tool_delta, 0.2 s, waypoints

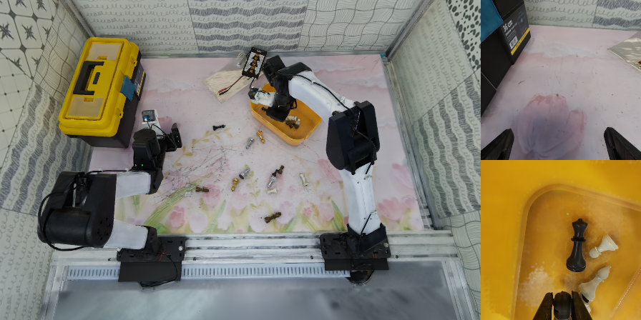R 120 802 479, -1 99 11, 47 -9 88, 16. L -274 762 410, -9 44 89, 100 0 10, 84. Camera 838, -1 93 36, 100 2 0

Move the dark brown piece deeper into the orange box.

R502505493499506500484 L500500500
